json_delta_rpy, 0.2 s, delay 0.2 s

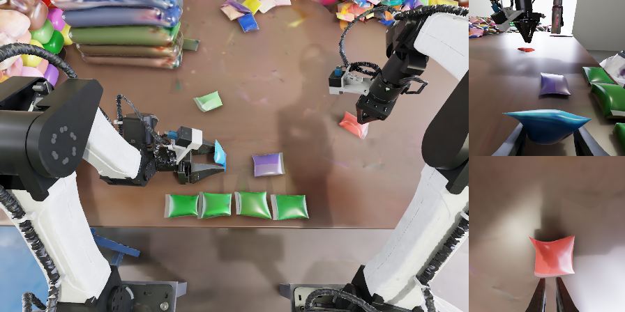R 407 -310 43, -4 0 -100, 84 -55 -4, 11. L 296 38 31, 8 -99 -12, -100 -8 4, 48. Camera 55 1 565, 42 0 -91, 2 -100 0

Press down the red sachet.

{"right": {"position": {"x": 0.2, "y": 0.0, "z": 0.4}, "rotation": {"roll": 0.0, "pitch": 0.2, "yaw": 0.0}, "grip": 0.11}, "left": {"position": {"x": 0.4, "y": 0.0, "z": 0.1}, "rotation": {"roll": 0.1, "pitch": -0.2, "yaw": -0.1}, "grip": 0.46}}
